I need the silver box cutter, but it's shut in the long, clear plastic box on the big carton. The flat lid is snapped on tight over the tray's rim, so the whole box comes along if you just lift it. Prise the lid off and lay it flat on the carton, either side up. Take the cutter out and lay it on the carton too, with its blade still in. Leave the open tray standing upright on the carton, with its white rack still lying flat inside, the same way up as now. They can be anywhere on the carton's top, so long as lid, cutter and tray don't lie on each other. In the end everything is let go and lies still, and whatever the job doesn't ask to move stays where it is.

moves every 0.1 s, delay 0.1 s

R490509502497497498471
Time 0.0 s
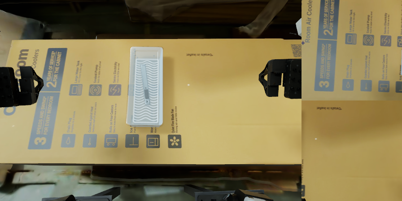C571 R571602297502588547600497502095 L432602292501590544600496505095

R480517504494493495471
R471526505492490492484
R468530505491489490500
R475527504493492490500
R476525503495492488500
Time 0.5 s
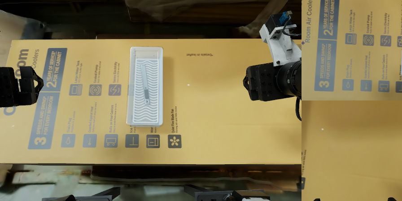C571 R561609298502592540598491516067 L432602292501590544600496505095

R475525502496492487500
R478522501497493488500
R477523500498492487500
R477523499499491486500
R479520498499492488500
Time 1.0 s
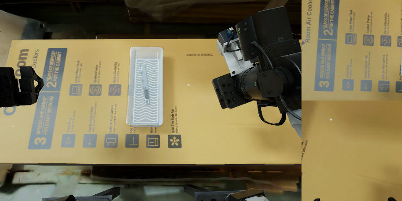C571 R549619297509593535592479532067 L432602292501590544600496505095

R478520498500492487500
R477521497501491485500
R481517496501492487500
R480519495503491487500
R479519495505490486500
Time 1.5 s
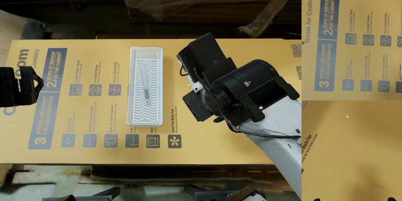C571 R537627295517592536581466548067 L432602292501590544600496505095

R485515495504492488500
R481515494505490488500
R480515494507490486500
R475520489508486484500
R471521487509484484500
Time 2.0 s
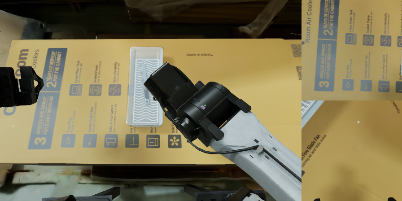C571 R527634291522587544566453559067 L432602292501590544600496505095

R475519488511485485500
R475517489513485486500
R475516489515484487500
R476515489515484488500
R477514489516484489500
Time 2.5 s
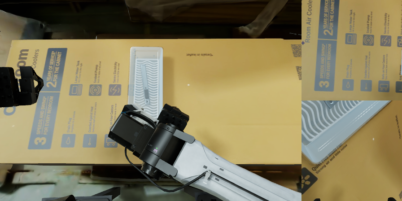C571 R515643284522578559539438568067 L432602292501590544600496505095

R476514489517483490500
R476515489517482490500
R476515490517482491500
R484507496514488493500
R485507500514489495500
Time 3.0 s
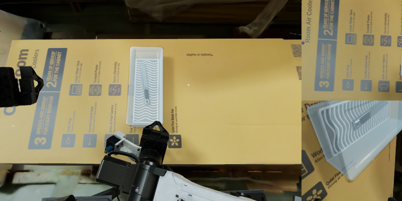C571 R505651277514566573517425564067 L432602292501590544600496505095

R486507502513490495500
R487511500513489494500
R489507501510492495500
R492503506509494496500
R494501510508497498500
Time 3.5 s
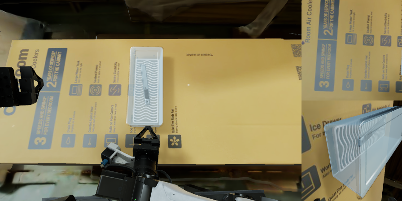C571 R500656276506557582505418557067 L432602292501590544600496505095

R497503510507497497500
R499504510506498496500
R500503510506499496500
R501503511506499496500
R502504511505499496500
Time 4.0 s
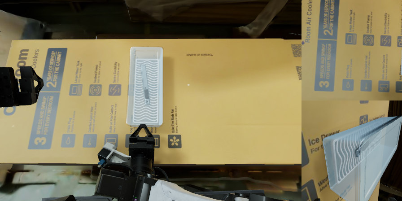C571 R496658278501553585502415553067 L432602292501590544600496505095

R503503508505500497500
R503500506504500497500
R504499504504501497500
R505499503503501497500
R506500503503501497500
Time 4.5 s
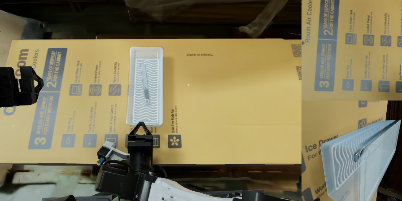C571 R495659280500551586501414551067 L432602292501590544600496505095

R507500502503501497500
R506500502502501497500
R504500502
R502500501
hold
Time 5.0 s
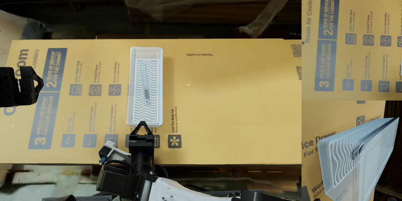C571 R496659281502549587499413549067 L432602292501590544600496505095

hold
hold
R502502506500501500489
R504503513500501500489
R505504517500501500480
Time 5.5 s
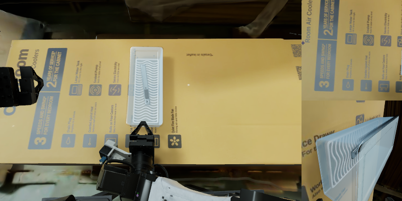C571 R497659282503549587499413549059 L432602292501590544600496505095

R503504516500500501485
R497503510499499501475
R494503505499498502483
R493503501498498502465
R493501500498498503473
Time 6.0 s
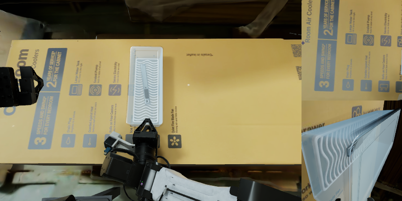C571 R500660287506548587498412548019 L432602292501590544600496505095

R494501500495499504489
R494501499492498504492
R494501499484498504492
R494501497477498504492
R495501495471498504492
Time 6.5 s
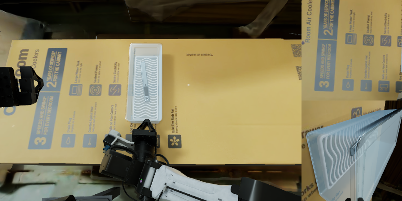C571 R499659288506551586500414551008 L432602292501590544600496505095

R497505490468497503492
R499510486465496503492
R499513483463496503492
R500514481462496503492
R499511480463496503494
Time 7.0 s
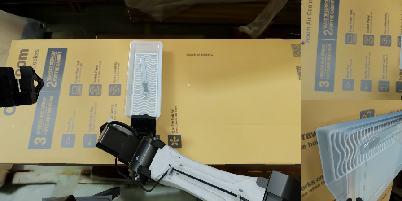C571 R498657291506573568503432573006 L432602292501590544600496505095

R498511480471496502494
R498512480479496501495
R498509480485496501495
R497504482489496501495
R495495485493497502495
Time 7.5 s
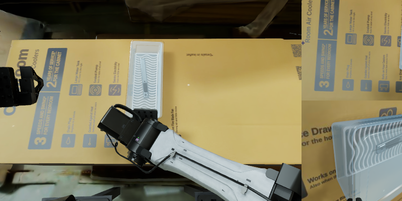C571 R499658290505585553504447585005 L432602292501590544600496505095

R494485488496497502495
R494474490498498503496
R493465491500498504496
R492468492501498505496
R493474494501499506496
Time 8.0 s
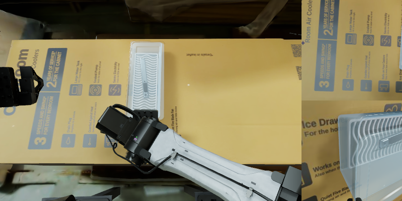C571 R500654287507587550500450587005 L432602292501590544600496505095

R495483495501500505496
R495488496500500504496
R494488497501500505496
R493487497501500505496
R493488498501500505496
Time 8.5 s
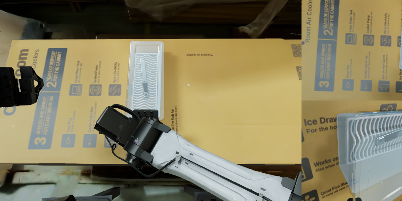C571 R500652286507587550500450587005 L432602292501590544600496505095

R494490499501500504496
R496496499
R499501498
R499502498
R499502499
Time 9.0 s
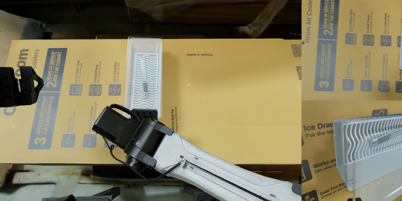C571 R499649286503586551503449586005 L432602292501590544600496505095

R500502499
hold
hold
hold
R515501501 L507502513498500499460
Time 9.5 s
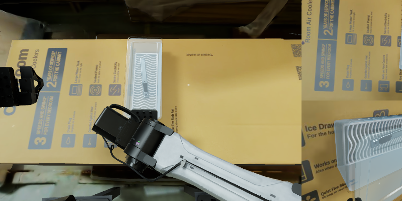C571 R498649286503586551503449586005 L432602292501590544600496505095

R530501503 L514505526495500498460
R532501503 L514504527496499498467
R535500506500500500496 L517506528495498498487
R534501506 L518505526496497498493
R541504506 L523504532496497498500
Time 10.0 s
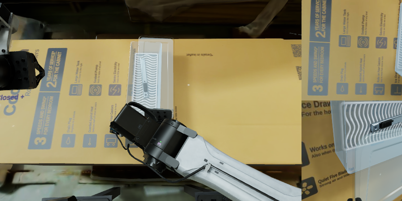C571 R508648286503586550504450586005 L437605302503593538600495504043

R530503505 L516504523497497498500
R528502505499497500496 L517508520496496499500
R529503505499497500496 L520509519496496500500
R538504505498497500496 L527510526496497500500
R529503504 L521509519496497500500
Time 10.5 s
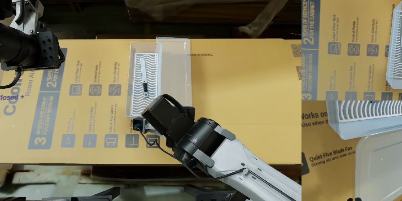C571 R523648288504587549506451587005 L446609312505594533600493505043

R527504504500496499496 L519512517496496500500
R528508504499496499496 L521513516496496500500
R537510504499497499496 L528515520496497501500
R527507505 L522512515496498500500
R516515504500495500496 L522515513496497501500
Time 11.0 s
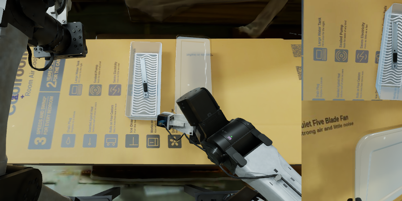C571 R536649289505588548507452587005 L455614320505596528600493507043

R510525504500494500496 L523515512497496501500
R513534503500496500496 L528518515497496502500
R510524505 L523515512497498501500
R502522508503497502496 L523517512498497501500
R497524510504497502496 L523518512498497502500
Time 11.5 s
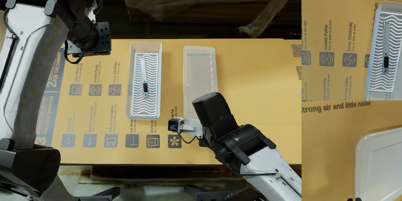C571 R544658288506589546505454589005 L467623325504598521600494507043

R498534507503498502496 L529520514498497502500
R499528506 L524516511
R498523507 L524520508498498502500
R497518509503499502496 L523521506498497502500
R498522507 L528525508498497503500
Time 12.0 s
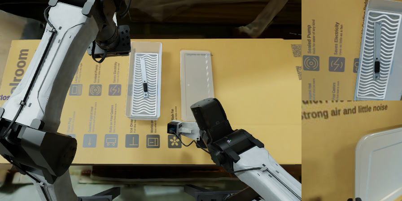C571 R544668289504588547504453588004 L477631329502598518600496508043

R500519505 L523521507499498502500
R500515504 L522522505499498502500
R500512504 L519520504499497502500
R501513502 L519524503499497502500
R501513501 L518526501497497503500
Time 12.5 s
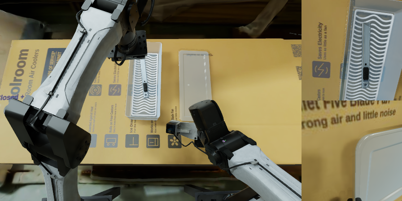C571 R543672290503588548504452587004 L487639330501599516600497509043

R502512500 L514520500498498502500
R502511498 L509518499498498502500
R503509498 L506515500499498502500
R503509497 L505516498498498503500
R503509497 L504517497497499503500
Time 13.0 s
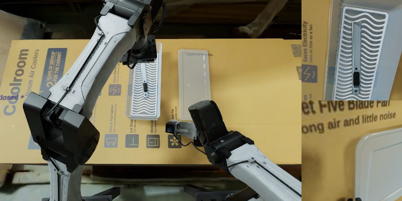C571 R543673291503587549505451587004 L492645331501599515599497511043

R503509497 L504518496497499503500
R503508497 L503518496497499503500
R502506496 L503517496497499503500
R501504496 L503515497497499503500
R501504495 L501513497497499503500
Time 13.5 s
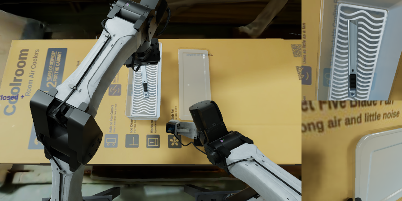C571 R543675291503587550504450587004 L494648331501599514599498511043

R501504496 L500511497498499503500
R501504496 L499508497498500503500
R501503496 L499507497498500503500
R501503496 L498507496498500503500
R501503496 L498507496498500503500
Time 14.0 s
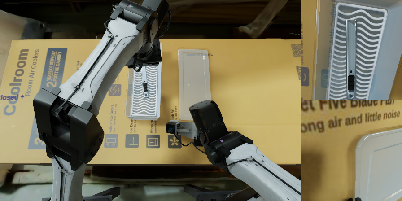C571 R543675291503587550504450587004 L495649331500599514599498512043

R501503496 L498507496498500502500
R501503496 L498506497
R501503496 L499504498
R501503497 L499502499
R500502497
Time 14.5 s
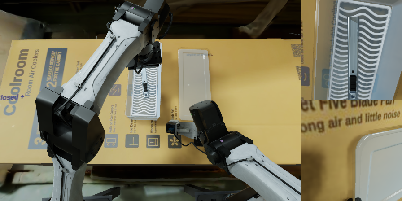C571 R543675291503587550504450587004 L495651330498599513599500511043

R500502497
R500502497
R500502497
R500502497
R500502497
R500502497
R501502497
R500502498
R500502497
R500500497 L501510502
R500497497 L502522504
R501497497499500500509 L503533505
R501497497 L504538508
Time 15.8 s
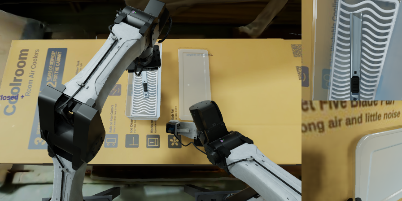C571 R543675291503587550504450587004 L494656329497599510599502511043

R500496497499500500514 L505540510503501499500
R500495497 L505540511504501498500
R501494497 L506533511504501498500
R500500500500500500496 L500500500500500500500
L500500500
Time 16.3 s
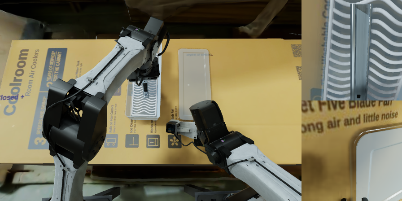C571 R543674291502587550504450587016 L494669328497600509599502511043

L500496500
L501497502
L501497502
R500498500501500500506 L504500509504501498500
R500496498501500500506 L507503515506501497500
R500488495501500500505 L507508514506501498500
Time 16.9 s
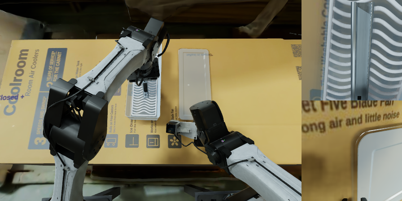C571 R543674291502587550504450587016 L494670328497600509599502511043

R500480490 L506511511504501498500
R500467486500500499538 L503514507
R498454488503500500538 L502514505
R495456498506501500521 L502512504
R496454497506501500500 L502509504
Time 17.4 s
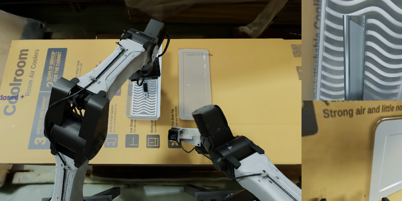C571 R544669284502590544503455589055 L495672330498599513599500511043

R497452494506502500500 L502506503
R497453497507502500500 L501506503
R498455501509502500500 L501506502
R501462502508503499500 L501505502
R501469505508502499500 L501504501
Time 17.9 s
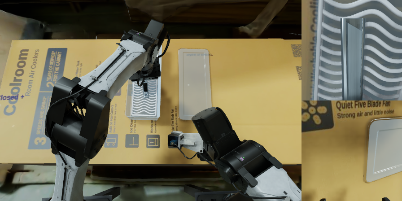C571 R542659278501591542503458591056 L495673331499599513599500511043

R500471510510502500500
R499475514511502501500 L500500501501500500460
R497475516511502501500 L500500501501500500460
R496475517512501501500 L500500500500500500480
R496475518512501501500 L500500500500500500483
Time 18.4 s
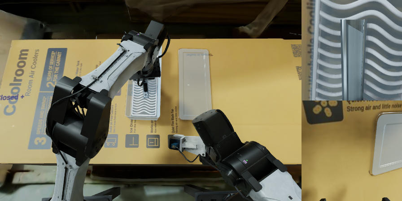C571 R544657275503592540503460592056 L495674331499599513599500511019

R496478516511501502500 L500500500500500500483
R498486512508501501500 L500500500500500500483
R498493507505501501500
R498497504
R498498503
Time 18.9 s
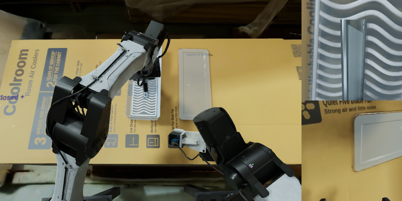C571 R543652279503588548504452588056 L495674331499599513599500511019

R499499502
L500490500
L500481500
L500467500
L501456502
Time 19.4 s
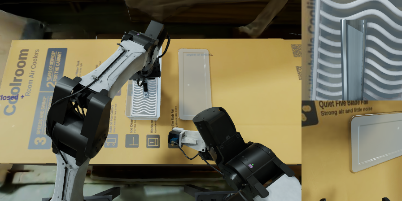C571 R543652280502587549505451587056 L495673331498599512599500511019

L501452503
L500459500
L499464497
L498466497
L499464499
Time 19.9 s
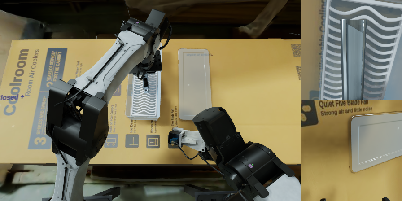C571 R543652280502587549505451587056 L495664332498599512599501511019

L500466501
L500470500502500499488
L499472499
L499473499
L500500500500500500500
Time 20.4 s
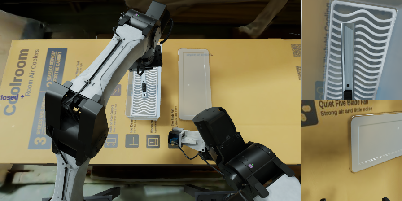C571 R543652280502587549505451587056 L496658332498599512599500511000

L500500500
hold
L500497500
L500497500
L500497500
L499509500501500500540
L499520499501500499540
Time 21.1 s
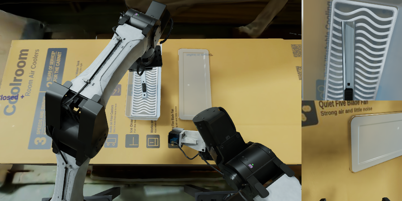C571 R543652280502587549505451587056 L495658332498599512599501511000

L499518499501500499526
L501512503503499499500
L504507508505500497500
L503510506504500498500
L501510504503499498500
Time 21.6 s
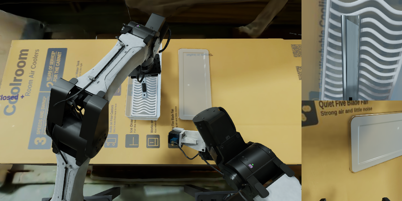C571 R543652280502587549505451587056 L495669330497599510599502511040

L502504505503500498500
L502503505503500499500
L502502504
L501504503
L500505501
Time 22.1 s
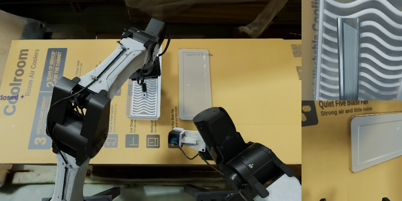C571 R543652280502587549505451587056 L495672331498599512599501511040

L500507501
L500508501
L500506501
L500504501
L500503501
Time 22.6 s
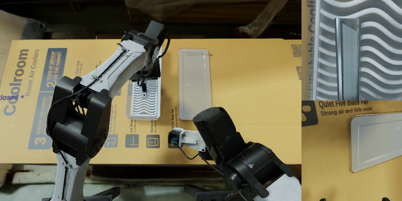C571 R543652280502587549505451587056 L495674331498599513599500511040

L500503501
L500503501
L500503501
L500502501
L500502500
L500502500
L500502500
L500502500
L500502500
L500502500
L500502500
L500501500
L500500500
L500500500500499500460
L500499500500499500460
L499500499499499499482
L499500497498500499482
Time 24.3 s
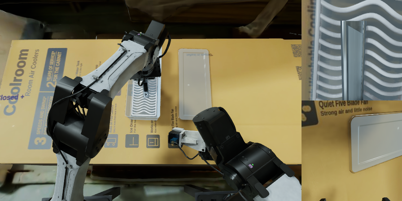C571 R542652280502587549505451587056 L495674332498599514599501511019

L499500497498500499483
L499500497
L500500497
L500500497
L501500497
L501500497
L501500497
L500500497
L501500497
L501500498
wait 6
L501495499
L501490499
L501480499
L500470500
L498455503
L498443507504499502490
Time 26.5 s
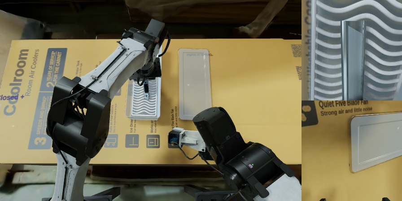C571 R542652280502587549505451587056 L496671329500600509599499510019

L497438509506499502490
L495438507506499503490
L493456504504499503490
L492471502503499504490
L492485502503499504490
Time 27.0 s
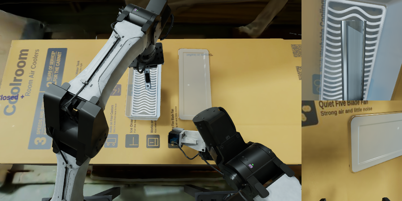C571 R543652280502587549505451587056 L497654331502599510599497510019

L494490503504499503490
L495489507506499503490
L496488509506499502490
L496488509506499502490
L496488508506500502490
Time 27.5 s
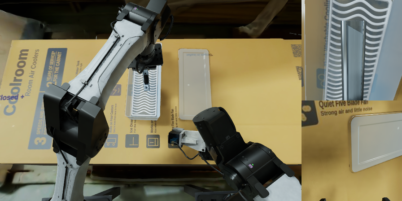C571 R543652280502587549505451587056 L496654330500600508599499510019

L498489507505500501490
L499490506504500500490
L501490505504500499490
L501492503
L501494501
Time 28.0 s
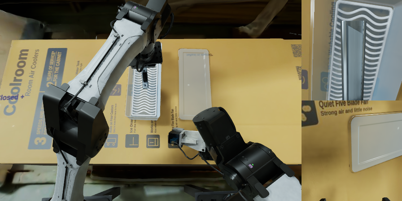C571 R543652280502587549505451587056 L495653331497599511599501511019

L500495500
L500495499
L500498498
L500501498
L500503498
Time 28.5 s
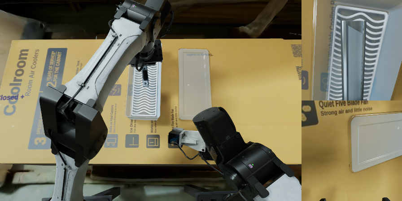C571 R543652280502587549505451587056 L495651332499599514599500511019

L499505498
L500504498
L500504498
L500503499
L500503499
